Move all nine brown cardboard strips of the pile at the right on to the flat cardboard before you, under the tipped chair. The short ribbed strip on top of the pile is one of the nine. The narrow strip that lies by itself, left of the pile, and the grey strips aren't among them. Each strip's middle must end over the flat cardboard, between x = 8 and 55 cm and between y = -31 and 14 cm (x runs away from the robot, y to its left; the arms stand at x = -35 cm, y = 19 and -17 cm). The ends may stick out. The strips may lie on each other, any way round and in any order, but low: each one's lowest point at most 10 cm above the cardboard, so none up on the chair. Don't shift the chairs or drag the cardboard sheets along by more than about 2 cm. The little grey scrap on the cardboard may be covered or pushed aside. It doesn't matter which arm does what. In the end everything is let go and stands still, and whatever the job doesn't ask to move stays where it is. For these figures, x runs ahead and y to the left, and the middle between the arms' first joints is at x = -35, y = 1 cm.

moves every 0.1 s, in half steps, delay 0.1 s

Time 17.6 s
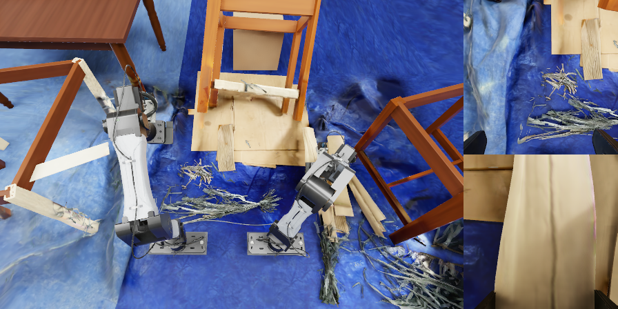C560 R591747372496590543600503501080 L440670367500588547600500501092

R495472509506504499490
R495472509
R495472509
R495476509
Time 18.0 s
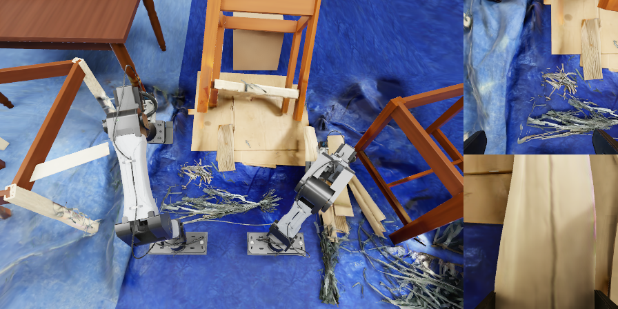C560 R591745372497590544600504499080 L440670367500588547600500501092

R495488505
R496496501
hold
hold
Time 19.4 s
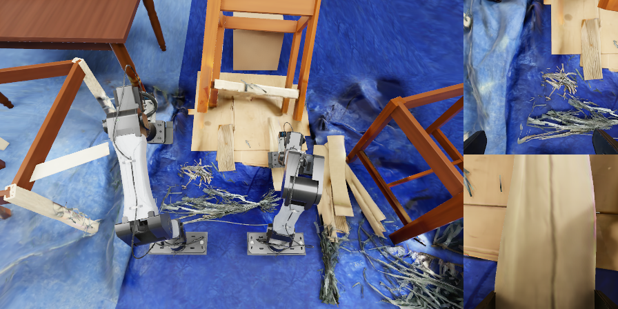C560 R552749388496589545600501508080 L440670367500588547600500501092

R453556629503520490490
R461572620505518491490
R488566574501516492490
R509550537501514492490
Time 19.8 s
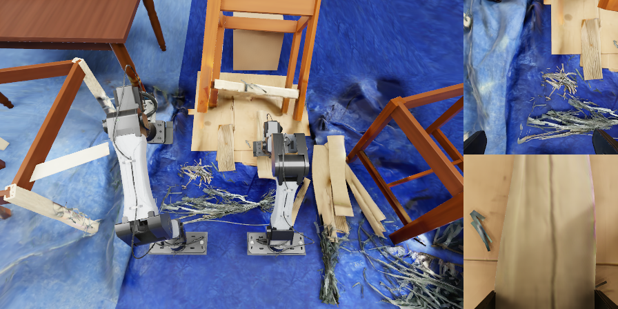C560 R539759405498590544600500504080 L440670367500588547600500501092

R521522523503512492490
R519512524505510491490
R519514522503508492514
R519514520503506492514
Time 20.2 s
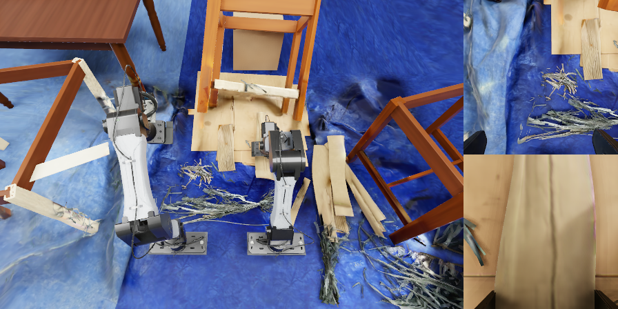C560 R539763406499590544600500501081 L440670367500588547600500501092

R517514520503506492511
R517512520503506492500
R516512518503506492500
R516512518503504492500
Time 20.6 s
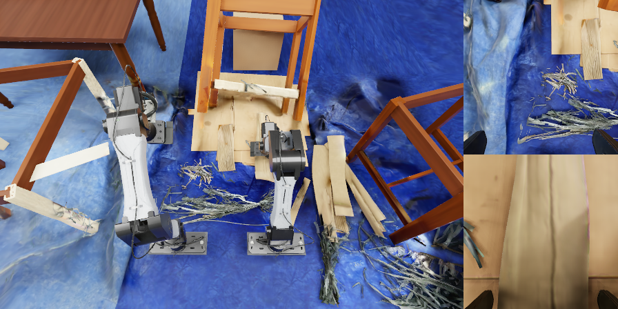C560 R539763407500590544600500501092 L440670367500588547600500501092

R516512518501504492500
R514510512499504494500
R511504509
R508500503
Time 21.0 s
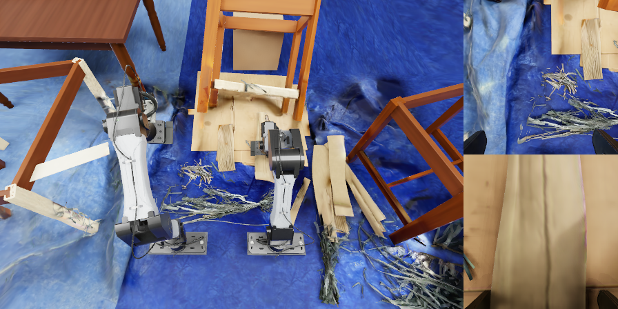C560 R540764409503589545600497499092 L440670367500588547600500501092

R506502501
hold
hold
hold
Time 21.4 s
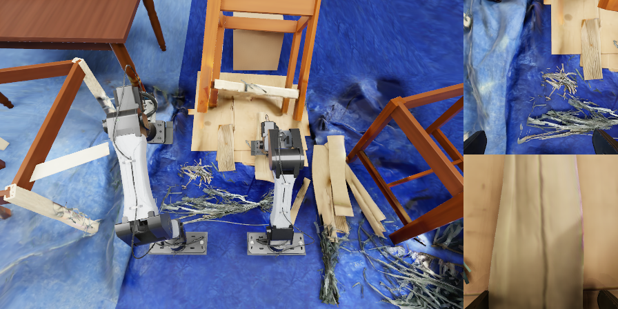C560 R541764409504589545600497499092 L440670367500588547600500501092

hold
R498458514512500498500
R498418531522500499500
R522408485520500497500
R546404437516500496500
R566426388505500495500
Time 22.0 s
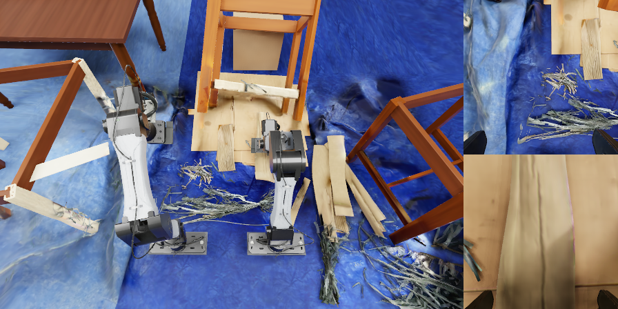C560 R542757409504587550600496498092 L440670367500588547600500501092

R576448373499500494500
R590462389501498494500
R603466410505494493500
R619474442511492494500
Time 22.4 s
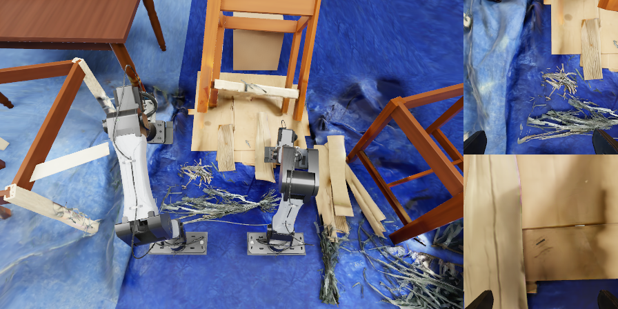C560 R558748391511586550599492492092 L440670367500588547600500501092

R625480465513490492500
R623482482515486492500
R621484486515484492500
R623484496517484494500
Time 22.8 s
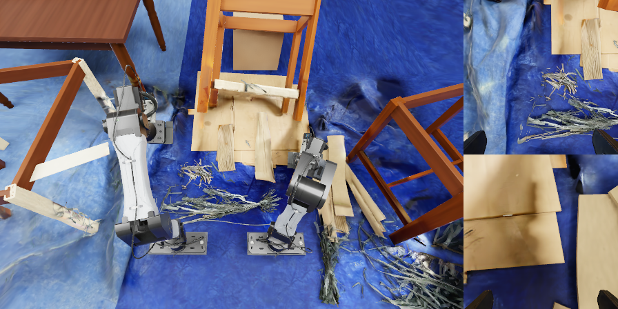C560 R583746384518582554598488487092 L440670367500588547600500501092

R626482504517484494500
R624480508514482496500
R626482508512482496500
R608518510508482499500
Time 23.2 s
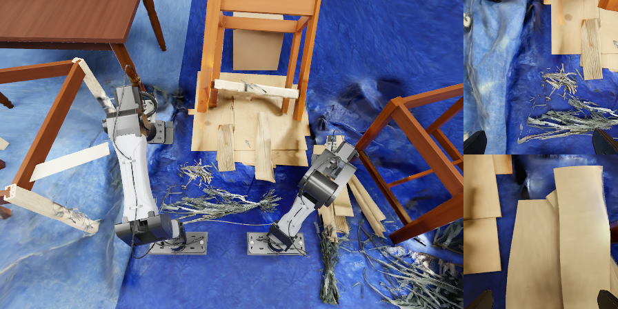C560 R608744383520579558598485485092 L440670367500588547600500501092

R589554515508482501500
R538564511504482503500
R505550509506486503500
R493512511508488501500
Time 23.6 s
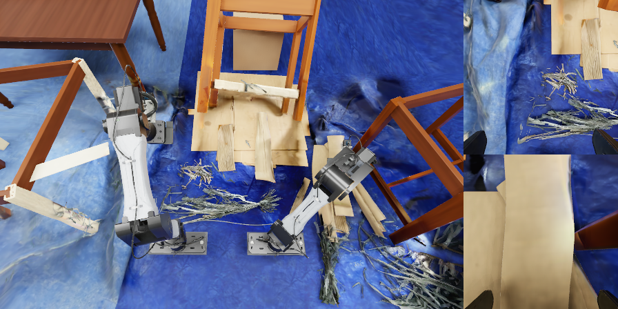C560 R623754383518579559598486488092 L440670367500588547600500501092

R491496511508490501500
R491494507506492501500
R493494507506492501500
R493494507506494501500
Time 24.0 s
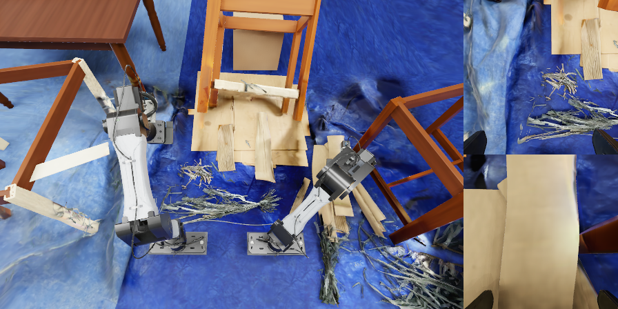C560 R623755384518578560598485490092 L440670367500588547600500501092

R493494507506494501500
R493496505504494501500
R494498501
hold
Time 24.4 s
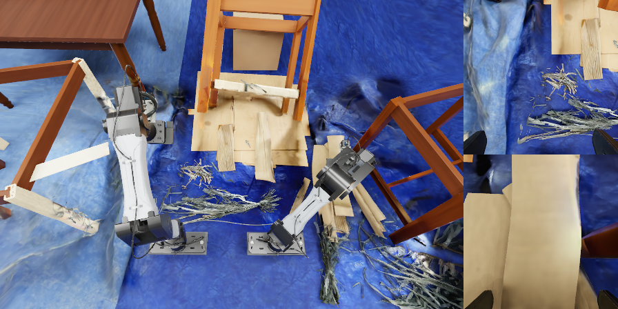C560 R622754385516577562599486492092 L440670367500588547600500501092

hold
hold
hold
R502512498499502506500
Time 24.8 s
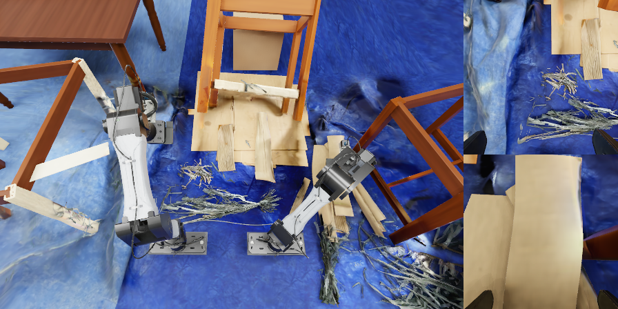C560 R622754385515577563599486493092 L440670367500588547600500501092

R504524497499502510500
R504532497499502510500
R504530499499502508500
R503516504
R505504505
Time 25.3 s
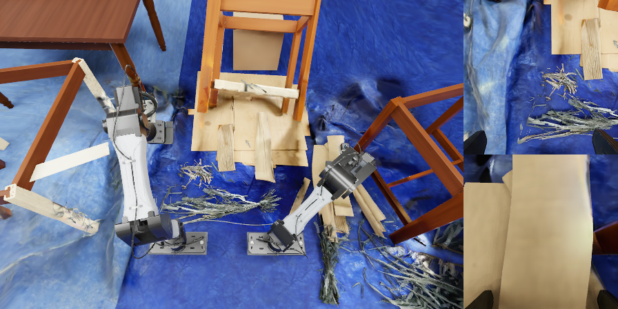C560 R622759384512578562599490493092 L440670367500588547600500501092

R503502506
R503502504
R503502504
R503502504
R503502504502502500469
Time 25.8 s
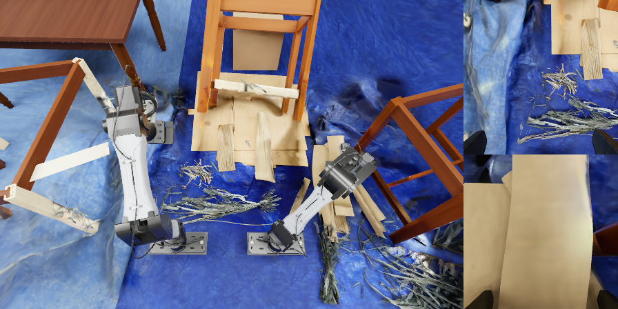C560 R622759384512578562599490493092 L440670367500588547600500501092

R503500504502502500469
R498502500500502502483
R498502498498500502483
R498502498498500502483
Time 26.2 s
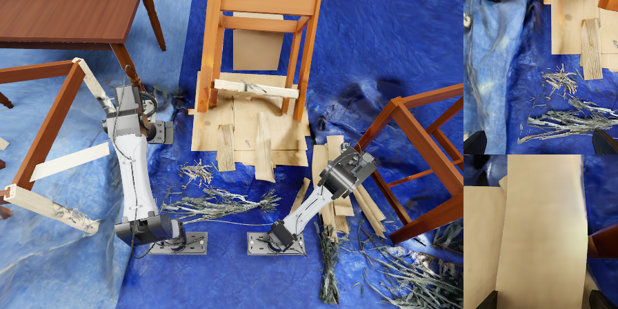C560 R623759385513577563599490493078 L440670367500588547600500501092

R503462506507500495490
R510422511515500488490
R475408491513500488490
R438398472511500489490
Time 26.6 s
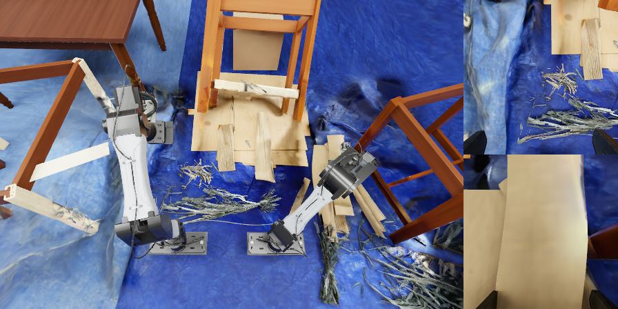C560 R622756385513576564599489492078 L440670367500588547600500501092

R408420460499494504490
R397446457488490518490
R386464459483486524490
R382468459485486524490
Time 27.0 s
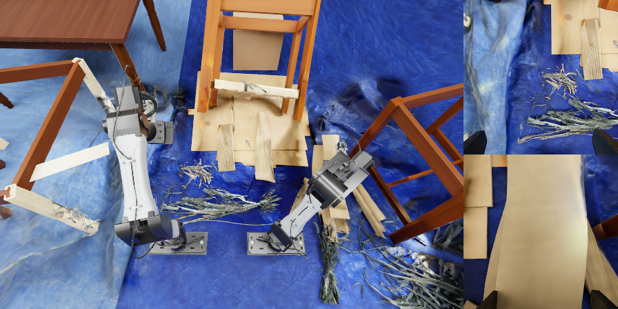C560 R610747377507579560600496493078 L440670367500588547600500501092

R418470477494488513490
R457476492500492502490
R480484499
R481488496
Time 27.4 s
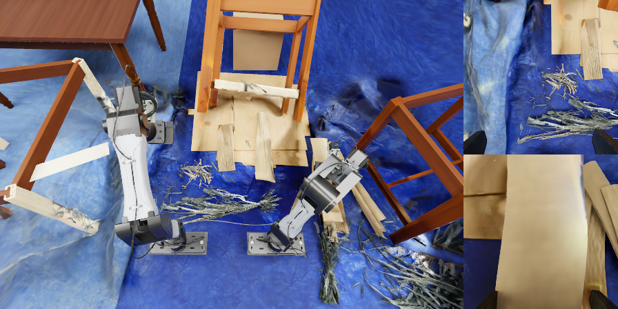C560 R600744373498583556600505497078 L440670367500588547600500501092

R481488496
R481486496
R486488498
R494492499
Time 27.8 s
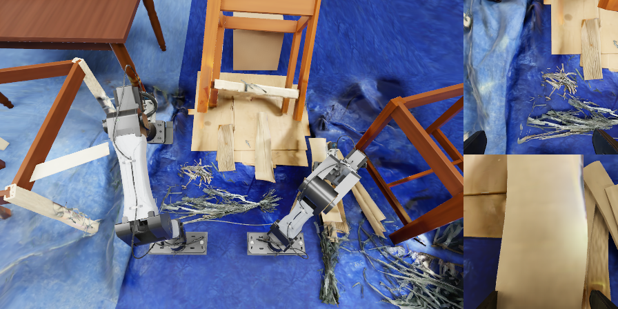C560 R598743373497583556600504498078 L440670367500588547600500501092

R496498499
R496502499
hold
hold
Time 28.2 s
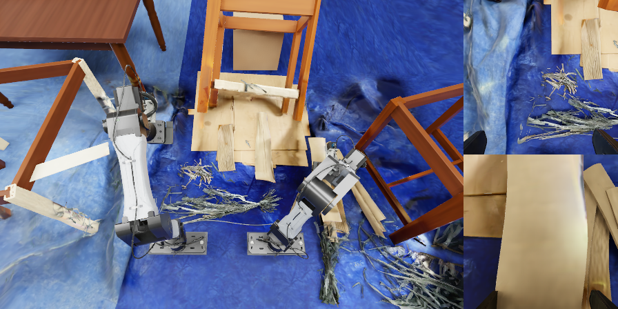C560 R597743373497582556600504499078 L440670367500588547600500501092

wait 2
R453504514
R403510529
R370516537
R371518535496510499490
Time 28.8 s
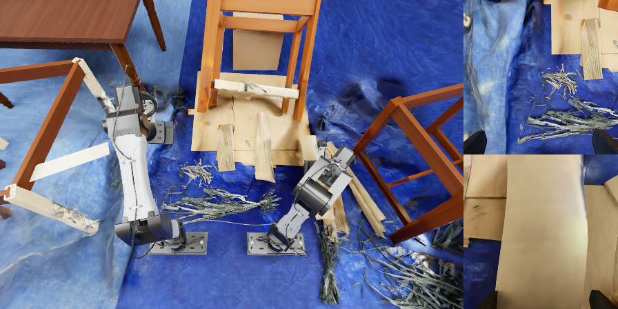C560 R585743377495581558600503505078 L440670367500588547600500501092

R382522536494518499490
R388522539494522497490
R407524561496524497490
R422526579496524497490
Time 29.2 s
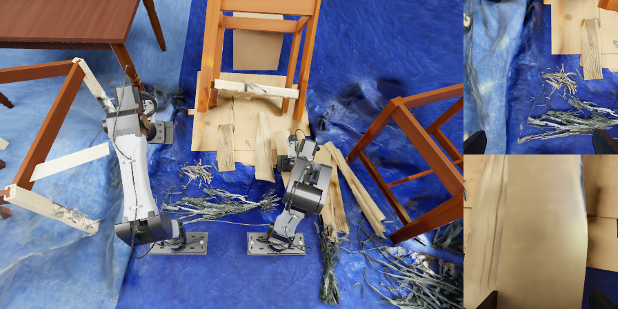C560 R560745385493581558600502510078 L440670367500588547600500501092

R450534608494524497490
R467528635497524496490
R480522654501522496490
R480524652501520496490
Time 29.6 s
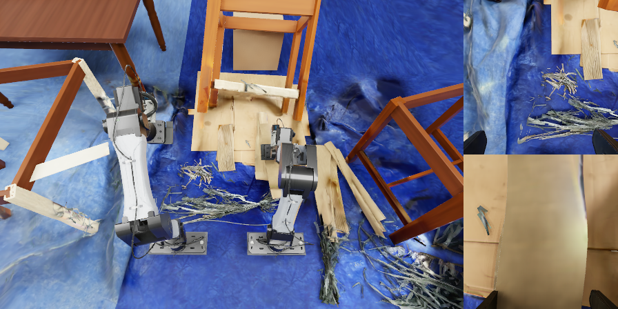C560 R546750401494583556600503507078 L440670367500588547600500501092

R483548633501516496490
R485568619501514494490
R499568571497514494490
R509552537497512494490
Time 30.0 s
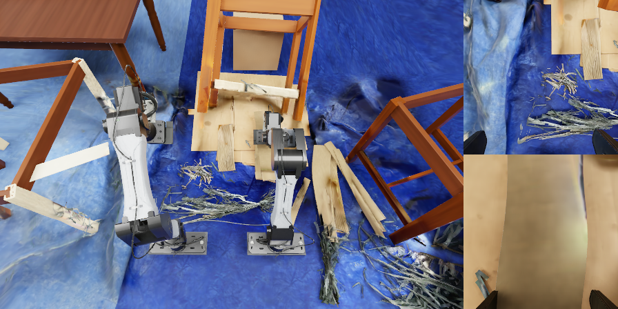C560 R540756422495583556600503504078 L440670367500588547600500501092

R517528520501512496490
R519516522503510496490
R517514520503510496516
R518516518501508494516
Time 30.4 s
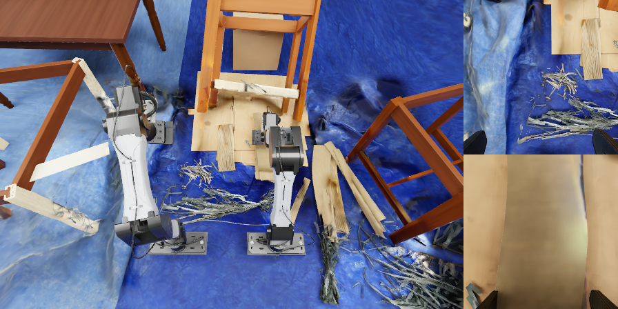C560 R539760423496583555600503503079 L440670367500588547600500501092

R518516518501508494512
R518516518501508494500
R518516516501508494500
R515514510501508496500
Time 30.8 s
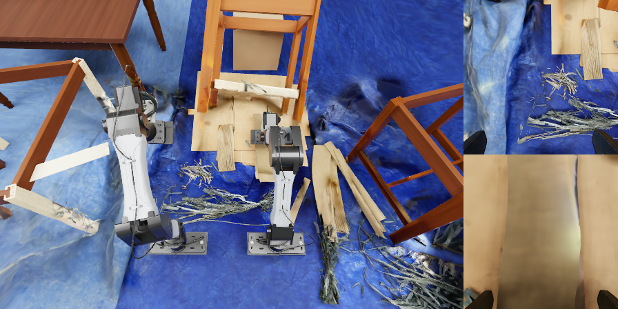C560 R540761424497583555600502502092 L440670367500588547600500501092

R511506507502506498500
R507502507
R503500506
hold
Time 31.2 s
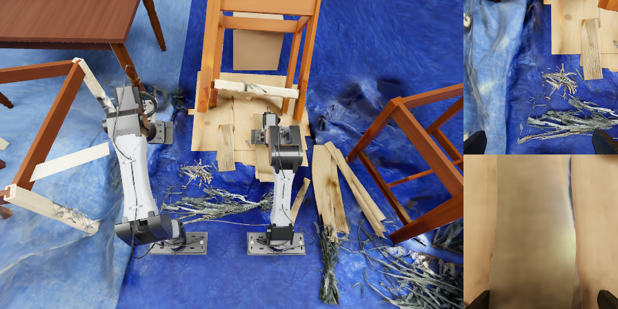C560 R541762425500583556600501499092 L440670367500588547600500501092

hold
R500460512508500501500
R499420524518498500500
R515416474514496498500
R530414421510494497500
R542430373501492496495
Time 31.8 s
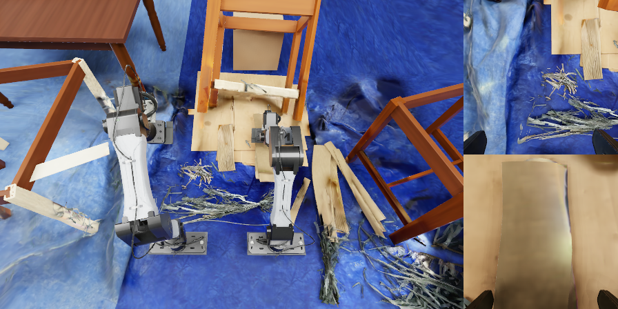C560 R542757424500581559600500499092 L440670367500588547600500501092

R550454356496490497495
R545468353494486497494
R541470355494484497500
R555472368496480497494
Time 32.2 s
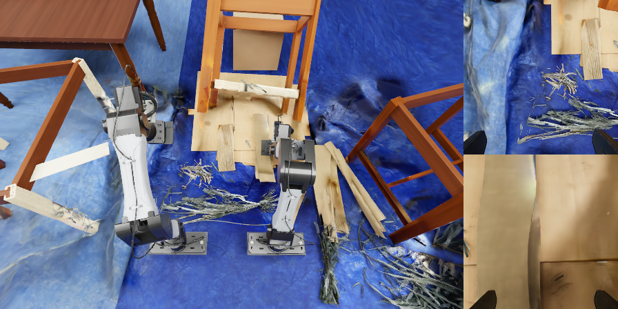C560 R551750401503583556600497498086 L440670367500588547600500501092

R573476377497478496495
R595486395497474496491
R601492408497468494493
R602494420499464494491
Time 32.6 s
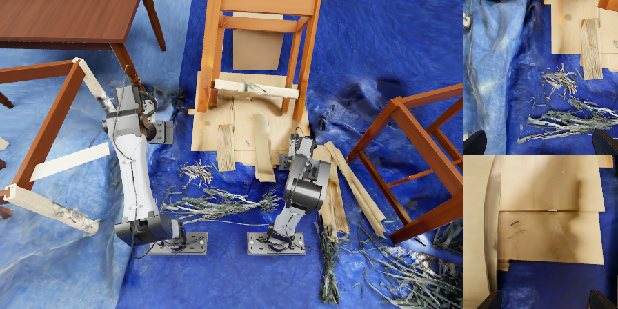C560 R569747383505585553600495499076 L440670367500588547600500501092

R599490428503460494494
R603482442509460493491
R609480451511458490493
R608486449509460491491
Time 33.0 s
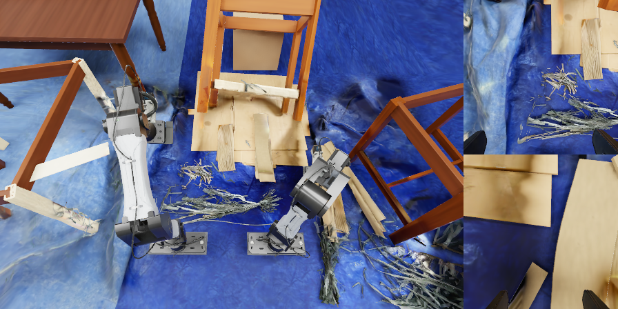C560 R591747369503587550600493507064 L440670367500588547600500501092

R610488449509460491494
R613486451511464490495
R615486453511468490500
R615486451511474492500
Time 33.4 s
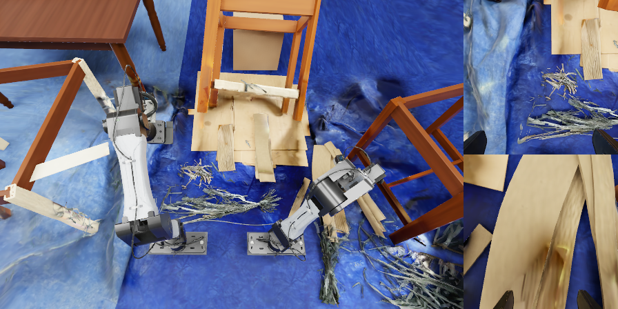C560 R613747358500587549598491516056 L440670367500588547600500501092

R617488452513478494500
R600524465514480496500
R582560479514482496500
R534564496510484501500
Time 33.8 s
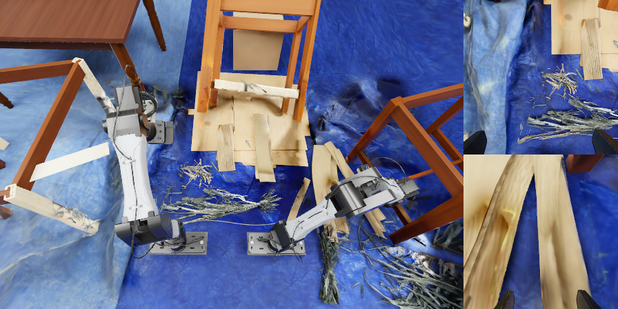C560 R635749349500587550597488521056 L440670367500588547600500501092

R503548504510488503500
R495512511510490501500
R495494511512494500500
R493492509510494501500
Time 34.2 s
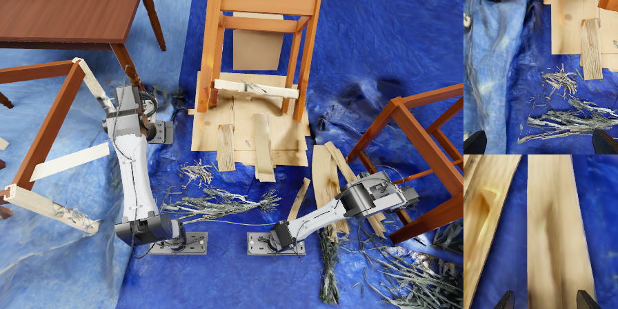C560 R638758348498587549596489524056 L440670367500588547600500501092

R491492509510494501500
R491492509510494503500
R491492507510496503500
R493494505508496503500
